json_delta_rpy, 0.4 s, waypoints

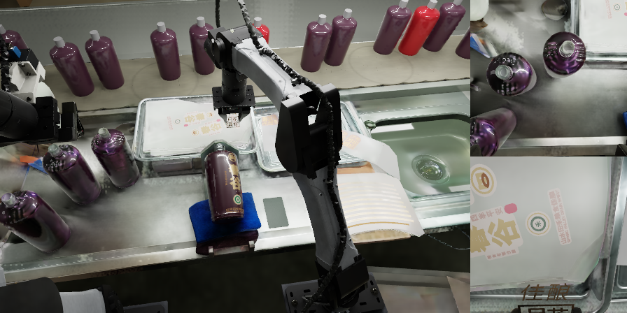R 445 -68 131, 13 1 -99, -3 -100 -2, 35. L 272 272 314, 48 -2 -88, -1 -100 1, 93. Camera -113 4 711, 59 -8 -80, -13 -99 1

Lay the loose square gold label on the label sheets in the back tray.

{"right": {"position": {"x": 27.6, "y": 108.5, "z": -7.8}, "rotation": {"roll": -0.8, "pitch": -10.3, "yaw": 9.5}, "grip": 0.36}}
